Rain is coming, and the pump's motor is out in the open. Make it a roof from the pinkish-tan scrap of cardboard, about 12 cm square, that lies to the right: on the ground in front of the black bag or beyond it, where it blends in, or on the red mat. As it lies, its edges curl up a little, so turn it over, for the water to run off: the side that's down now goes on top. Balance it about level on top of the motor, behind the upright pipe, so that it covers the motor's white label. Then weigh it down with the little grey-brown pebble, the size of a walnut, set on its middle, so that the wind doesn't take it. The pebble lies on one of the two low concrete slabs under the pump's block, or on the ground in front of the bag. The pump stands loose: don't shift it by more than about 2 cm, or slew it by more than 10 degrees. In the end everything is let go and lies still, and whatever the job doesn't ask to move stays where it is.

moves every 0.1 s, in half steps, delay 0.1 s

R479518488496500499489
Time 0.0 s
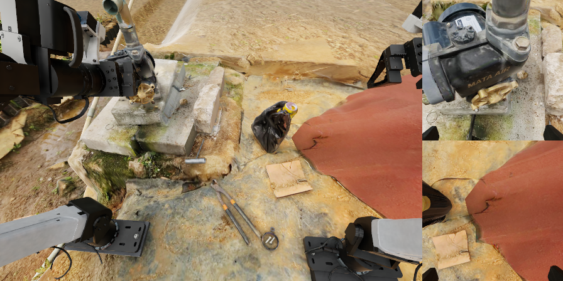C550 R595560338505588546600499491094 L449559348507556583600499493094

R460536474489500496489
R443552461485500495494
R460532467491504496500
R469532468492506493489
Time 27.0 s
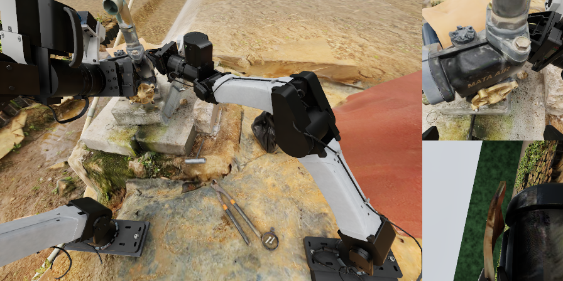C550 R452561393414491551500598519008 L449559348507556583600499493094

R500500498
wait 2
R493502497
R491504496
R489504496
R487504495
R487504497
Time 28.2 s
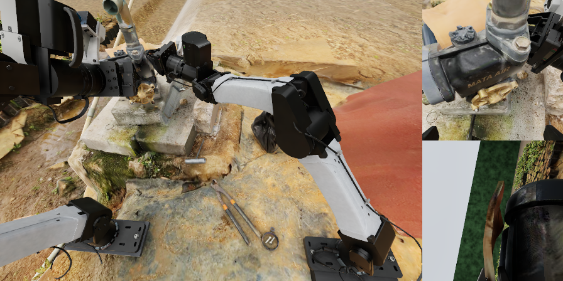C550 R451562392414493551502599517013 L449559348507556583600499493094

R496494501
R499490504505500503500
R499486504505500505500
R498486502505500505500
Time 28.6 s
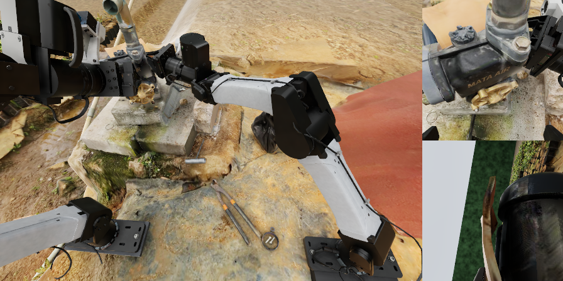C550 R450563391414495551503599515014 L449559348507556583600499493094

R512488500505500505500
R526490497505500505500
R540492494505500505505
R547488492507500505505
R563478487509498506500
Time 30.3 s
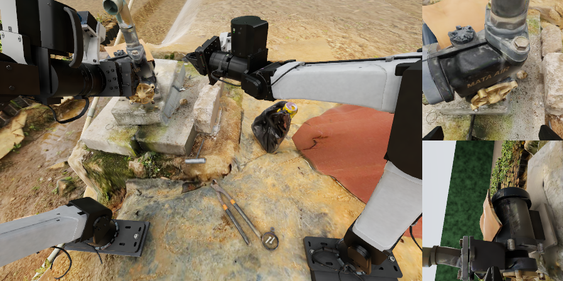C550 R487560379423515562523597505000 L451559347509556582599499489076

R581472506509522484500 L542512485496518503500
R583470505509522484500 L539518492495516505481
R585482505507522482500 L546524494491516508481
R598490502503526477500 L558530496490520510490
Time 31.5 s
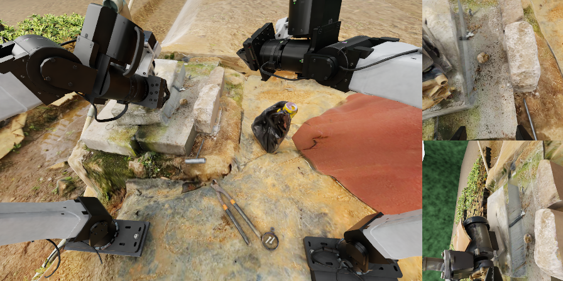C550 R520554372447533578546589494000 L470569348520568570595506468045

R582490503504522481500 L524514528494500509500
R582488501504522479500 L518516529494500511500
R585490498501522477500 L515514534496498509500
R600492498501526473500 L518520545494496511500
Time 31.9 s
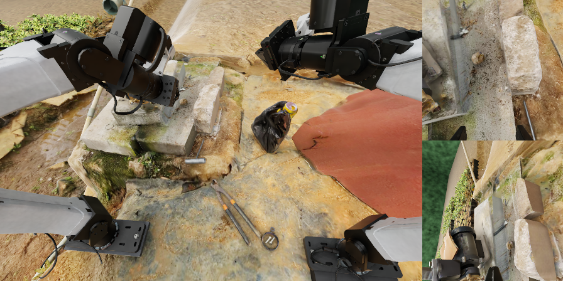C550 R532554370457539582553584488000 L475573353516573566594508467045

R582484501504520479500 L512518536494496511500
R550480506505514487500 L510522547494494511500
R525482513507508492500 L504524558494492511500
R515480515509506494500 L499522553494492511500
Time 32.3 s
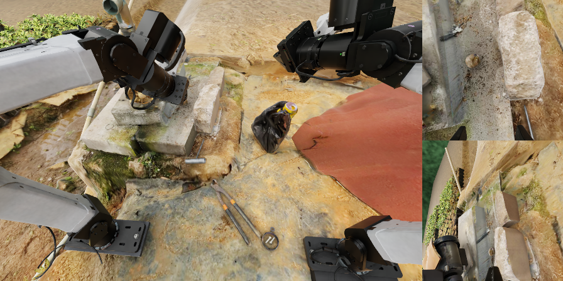C550 R541555368467545583559579481000 L479578359512577562594511467045

R514474518511506496500 L496532558492490512500
R512472518512506498500 L495534564492488512500
R512472518512504498500 L493522557496490511500
R512470518512504498500 L489530555494490511500
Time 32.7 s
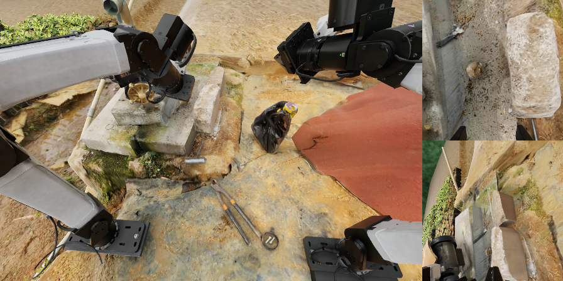C550 R542556368468546583560578480000 L480584368506581558595514471045

R512472518512504498500 L486528550496490511500
R512470518512504500500 L485526554496490509500
R510470518512504500500 L486520540498492509500
R510470518512504500500 L485516534497492507500
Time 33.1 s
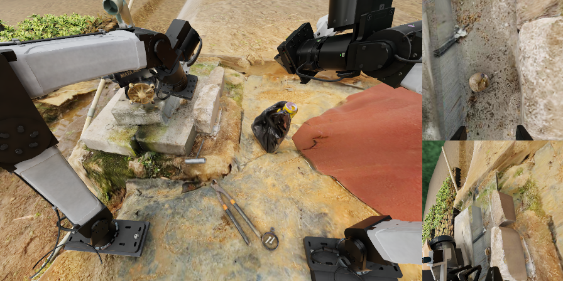C550 R542556368468546583560577480000 L479590375500583555595517474045

R510470518512504500500 L488510529499494506500
R510470518512504500500 L486510532499494506500
R510470518512504500500 L485514528497494507500
R510470518510504500500 L485512526497494507500
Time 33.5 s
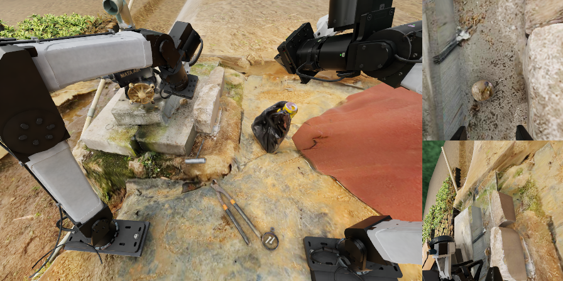C550 R542556368469546583560577480000 L479593380498584554596518477045

R507472515510504500500 L486510523499494506500
R503482514506502501500 L486510521499494506500
R500494510 L486512519497494507500
R500496508 L486510519499494504500
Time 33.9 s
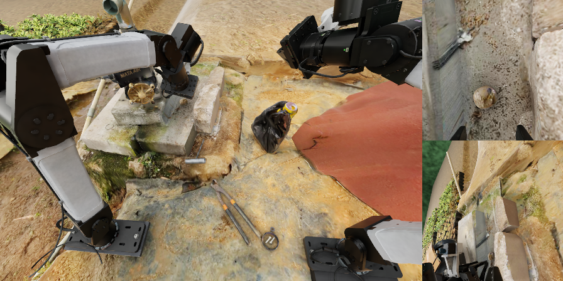C550 R543553369469543585560578482000 L478594382497584553596518478045

R500496508 L487506515499496504500
R500496508 L488504509
R500496508 L491502508
R500496508 L491502508
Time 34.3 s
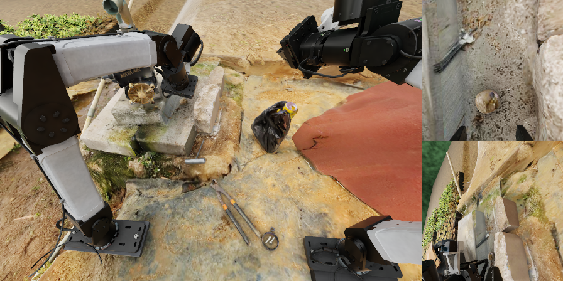C550 R543553369469543585560578482000 L478595383496585553596518479045

R500496508 L491502508
R500498508 L491502508
R499498506 L491502508
L491502508
L493502506
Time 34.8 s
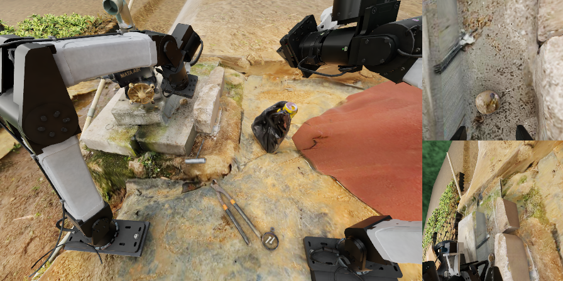C550 R543553370470543585560578482000 L478595384496585553596518479045

L494502501
L496502499
L496502499
L496502499
L496502499
L498502498
L498502498
hold
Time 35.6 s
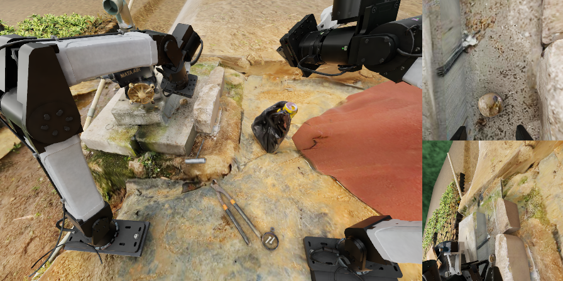C550 R543552370470542585560578483000 L477595384494584553596519480045

hold
L495512503502492491500
L491522506507486482500
L490534510509482476500
L491536508510480471500
L504520511513486473500
L511506514515490474500
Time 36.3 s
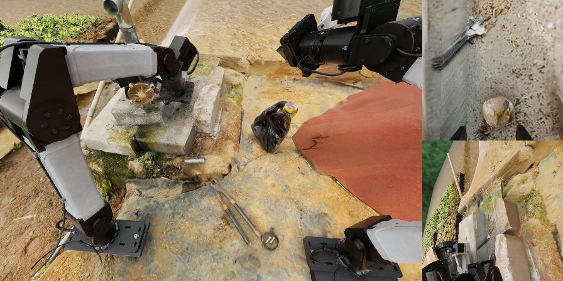C550 R543552370470542585560578483000 L473604386494585553598514489045

L515502515514494479500
L513504512511498483500
L509500506507498486500
L509506504504500489500
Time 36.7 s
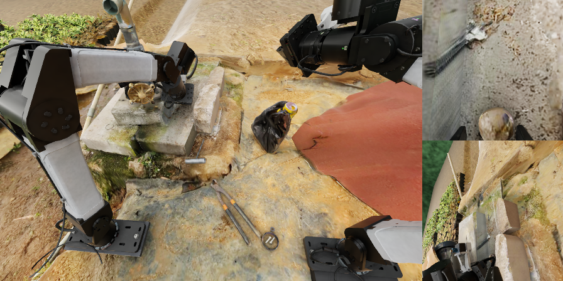C550 R543552370470542585560578483000 L474605388497582557599510491045

L509512502502500491500
L508518500500500492500
L506522499501500494500
L505526495499500494500
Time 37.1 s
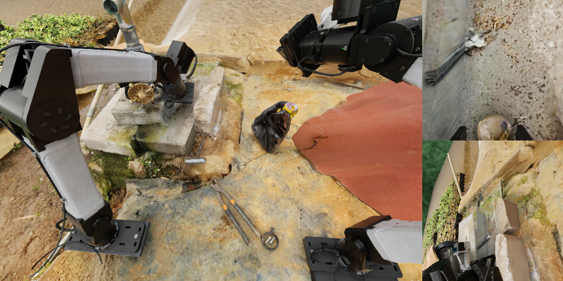C550 R543552370470542585560578483000 L475605389498581559599508492045

L505530493497500495500
L505526493497500495500
L505524493
L505518493497500495495
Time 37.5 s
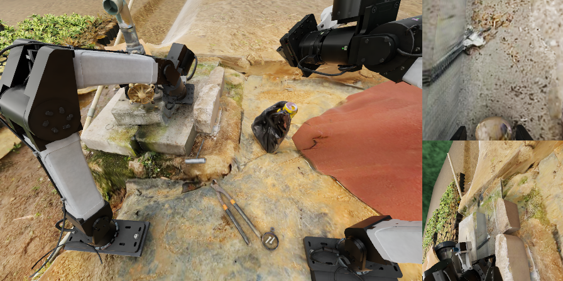C550 R543552370470542585560578483000 L475606389498581559599508492045

L505516493497500495495
L505514493497500495492
L505514493497500495492
L505514493497500495492
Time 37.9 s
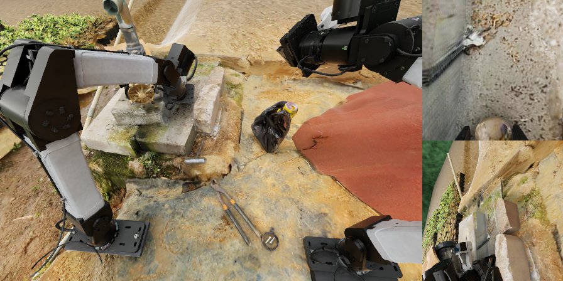C550 R543552370470542585560578483000 L475607389498581559599508492035

L503514493497500495492
L503514493497500495492
L503514493497500496495
L503514493497500496495
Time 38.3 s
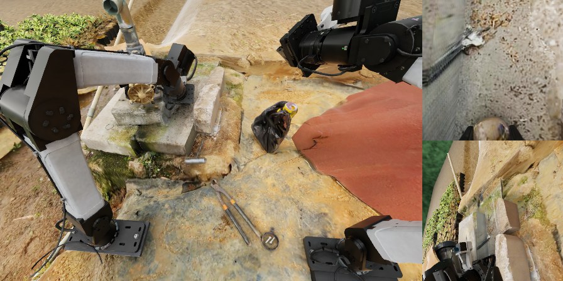C550 R543552370470542585560578483000 L475607389499581559599508492032

L503514493497500496506
L503514493
L503514493
L503514493
L503514493
L503514493
L503514493
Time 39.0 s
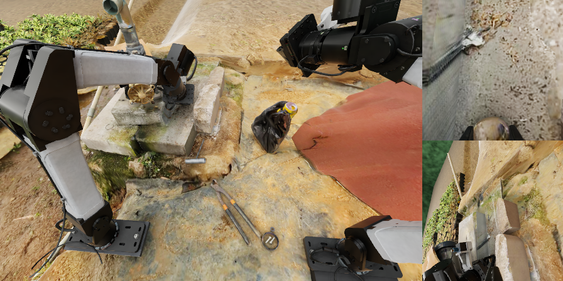C550 R543552370470542585560578483000 L475607389499581559599507492032

L501514494
L502494491
L503476487
L505456485
L508436480497502496500
L521406463501514496500
L533380450507524492500
L536362427510536490500
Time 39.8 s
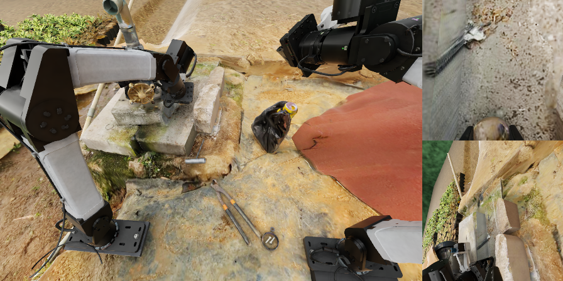C550 R543552370470542585560578483000 L475603387499583555599507491032

L541354414514544489500
L531362404514546491500
L519380394511548494500
L505400387510546498500
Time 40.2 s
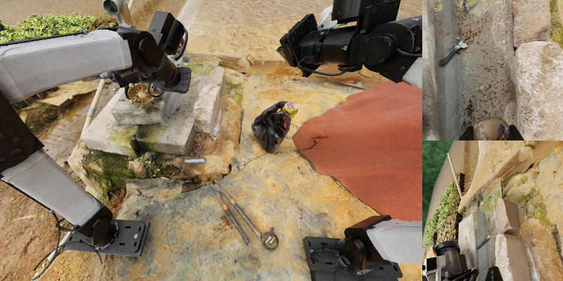C550 R543552370470542585560578483000 L479582375515578560597501474032

L496410384510546498500
L486410386512544498500
L479408388516542497500
L466408395520536496500
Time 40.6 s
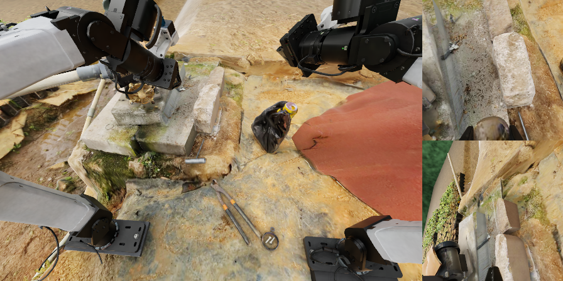C550 R543552370470542585560578483000 L475565357530572562589501455032

L457410401522532495500
L442412416522522497500
L429414433524514497500
L418414458523504501500
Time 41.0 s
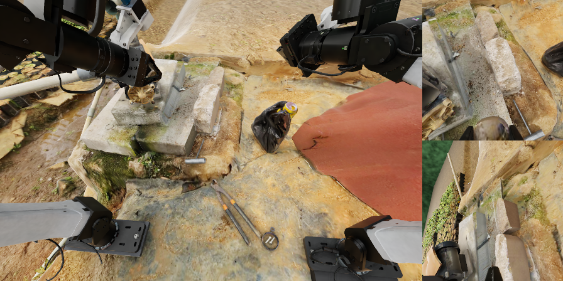C550 R543552370470542585560578483000 L467554346538565566585504447032

L414406477523496503500
L423414502519494504500
L432432516511494506500
L448452523506496507500
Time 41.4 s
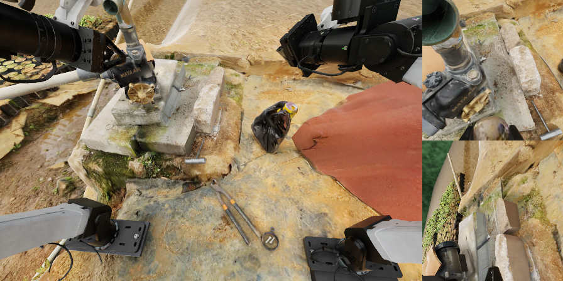C550 R543552370470542585560578483000 L451542345531559575589509456032

L456464534502500508500
L460472543498502509500
L461474547497502507500
L467472550499506506500
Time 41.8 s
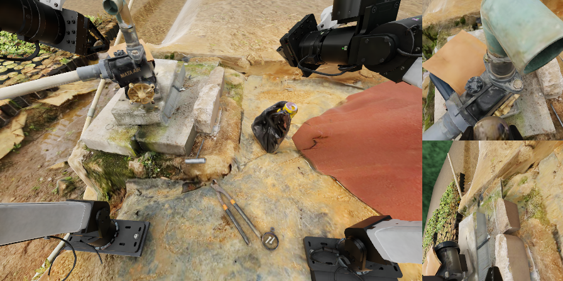C550 R543552370470542585560578483000 L442540355523563574592511462032

L474472552499510504500
L479476555499512504500
L484486561496516503500
L490492559496518503500
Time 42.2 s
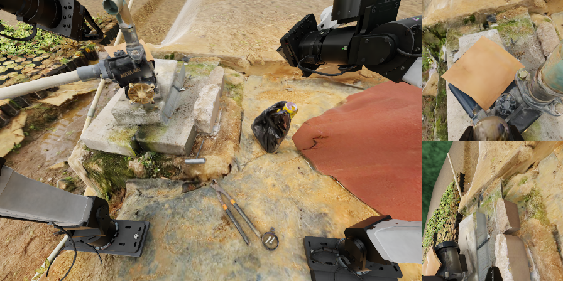C550 R543552370470542585560578483000 L435539367521567571592511462032

L493492557498518502500
L501488535502516502500
L507490525502518500500
L512486518504518499500
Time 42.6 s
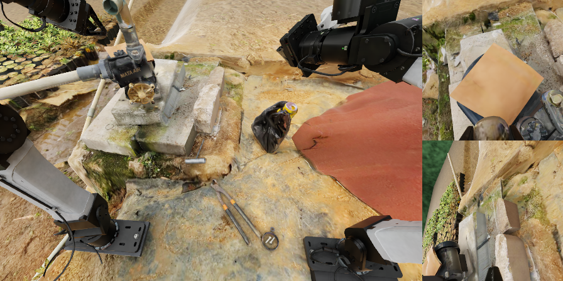C550 R543552370470542585560578483000 L431541378523571567590510458032

L511484524506516499500
L512490520504516499500
L512490516504514499500
L511486512504512499500
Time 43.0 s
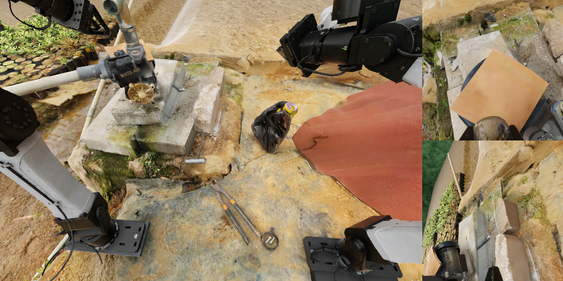C550 R543552370470542585560578483000 L431543383527571565588509453032

L510484508506512499500
L510484508506512499500
L510486508504510499500
L510484508504510499500
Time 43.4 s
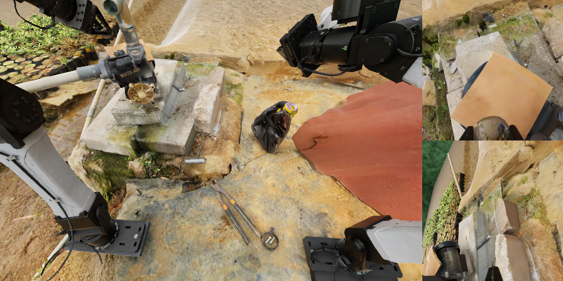C550 R543552370470542585560578483000 L431543385528572564587509452032

L511484502506510499500
L511484496506508499500
L511482492506508499500
L511482492506506499500
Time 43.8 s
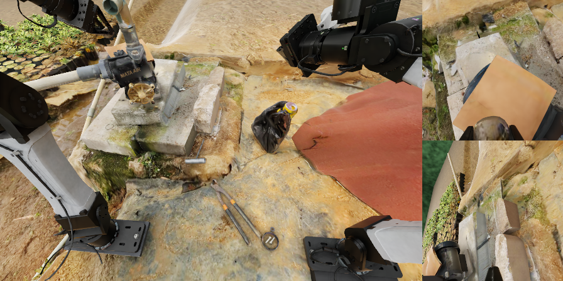C550 R543552370470542585560578483000 L431544387529572563586509450032

L511482492506508499500
L511482492506506499500
L511482492506506499500
L511482492506506499500
L511482492506506499500
L511482492506506499500
L511482492506506499500
L509482492504504499500
L507484492
L505484493
